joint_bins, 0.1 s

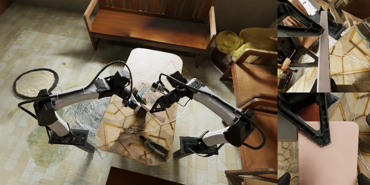R joints 42 83 72 -58 -57 7, 125 -93 511, -42 75 -51, 51 -27 -82, 91. L joints -57 95 77 -23 45 69, 147 -36 511, -28 -84 -46, -66 52 -55, 13. Camera -180 -16 1241, 48 1 -88, 6 -100 2

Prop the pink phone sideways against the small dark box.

127 128 129 126 128 127 255 128 128 127 128 128 128 0
